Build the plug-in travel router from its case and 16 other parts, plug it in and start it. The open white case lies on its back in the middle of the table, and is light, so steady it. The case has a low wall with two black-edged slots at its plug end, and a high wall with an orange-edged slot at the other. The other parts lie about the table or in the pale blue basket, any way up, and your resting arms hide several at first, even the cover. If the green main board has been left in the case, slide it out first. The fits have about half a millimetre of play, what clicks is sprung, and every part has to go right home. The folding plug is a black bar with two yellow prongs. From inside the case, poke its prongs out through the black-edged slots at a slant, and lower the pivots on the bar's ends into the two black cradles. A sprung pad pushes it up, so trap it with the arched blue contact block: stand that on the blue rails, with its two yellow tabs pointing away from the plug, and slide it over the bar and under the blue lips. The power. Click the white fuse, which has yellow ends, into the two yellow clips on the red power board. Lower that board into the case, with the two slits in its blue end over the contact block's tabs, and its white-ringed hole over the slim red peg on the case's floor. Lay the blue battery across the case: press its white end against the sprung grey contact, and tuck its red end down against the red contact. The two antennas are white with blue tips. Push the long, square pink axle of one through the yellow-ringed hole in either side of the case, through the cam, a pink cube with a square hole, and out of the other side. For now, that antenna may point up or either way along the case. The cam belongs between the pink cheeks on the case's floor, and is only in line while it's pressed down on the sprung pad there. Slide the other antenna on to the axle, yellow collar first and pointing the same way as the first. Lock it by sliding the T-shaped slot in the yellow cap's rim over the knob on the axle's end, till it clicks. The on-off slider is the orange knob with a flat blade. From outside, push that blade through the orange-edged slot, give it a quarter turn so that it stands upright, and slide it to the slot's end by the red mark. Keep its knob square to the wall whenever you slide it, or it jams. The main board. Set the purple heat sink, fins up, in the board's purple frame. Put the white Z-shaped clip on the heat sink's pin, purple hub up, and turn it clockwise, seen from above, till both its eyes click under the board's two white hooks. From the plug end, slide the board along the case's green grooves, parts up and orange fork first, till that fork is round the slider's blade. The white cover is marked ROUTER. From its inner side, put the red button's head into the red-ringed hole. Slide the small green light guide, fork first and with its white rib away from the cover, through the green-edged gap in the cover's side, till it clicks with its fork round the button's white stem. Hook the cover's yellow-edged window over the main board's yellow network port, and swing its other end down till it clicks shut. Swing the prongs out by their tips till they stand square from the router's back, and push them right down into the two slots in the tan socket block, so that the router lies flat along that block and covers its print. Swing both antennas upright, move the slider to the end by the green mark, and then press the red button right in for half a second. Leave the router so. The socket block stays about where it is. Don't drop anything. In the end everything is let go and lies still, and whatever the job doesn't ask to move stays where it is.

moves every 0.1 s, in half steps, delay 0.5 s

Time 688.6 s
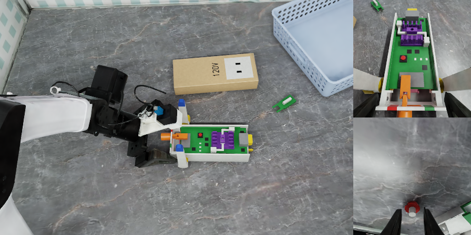C561 R584675280500600499594500535030 L481671324577563497497500400089

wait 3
R498500500502500500494 L492500500
R500498500502500500494 L486496503
R500498500500502500488 L476486503
R500500500500502500488 L466478504
R500500500500500500488 L462470500
R500500500500500500491 L462468496
R500490500500500500493 L468474492
R500482500500500500495 L473478487
R502466502500502500495 L485488485
